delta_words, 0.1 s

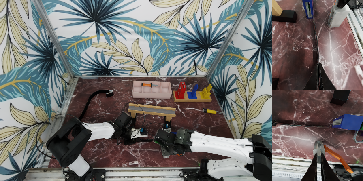R 177 791 238, -3 98 20, 99 0 14, 8. L 25 836 302, 67 74 -4, -5 -1 -100, 4. Camera 865, 1 77 63, 100 -1 0

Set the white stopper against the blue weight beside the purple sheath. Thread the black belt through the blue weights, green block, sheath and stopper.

R up 2 tipaway 0 close 8 L left 2 down 3 tipleft 1 close 4
